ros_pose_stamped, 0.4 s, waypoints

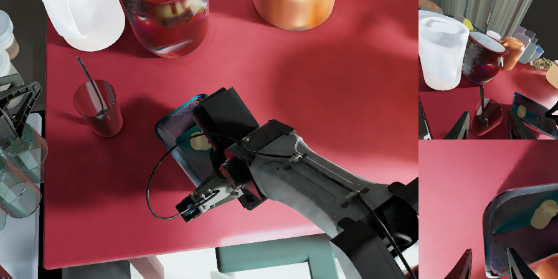R 324 -30 48, 32 3 -95, 84 46 30, 41. L 443 269 197, 70 -69 -19, -62 -71 33, 45. Camera -4 -4 866, 43 2 -90, -11 -99 -8
right_pose: {position: {x: 0.3244, y: -0.0303, z: 0.0484}, orientation: {x: 0.510, y: 0.844, z: 0.098, w: 0.130}}
right_gripper: {position: 0.0414}
left_pose: {position: {x: 0.4428, y: 0.2693, z: 0.1965}, orientation: {x: 0.753, y: -0.167, z: 0.538, w: 0.340}}
left_gripper: {position: 0.0447}

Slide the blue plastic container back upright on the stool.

right_pose: {position: {x: 0.3299, y: -0.0259, z: 0.0884}, orientation: {x: 0.512, y: 0.842, z: 0.105, w: 0.132}}
right_gripper: {position: 0.0420}
left_pose: {position: {x: 0.4427, y: 0.2690, z: 0.1973}, orientation: {x: 0.752, y: -0.167, z: 0.536, w: 0.345}}
left_gripper: {position: 0.0449}
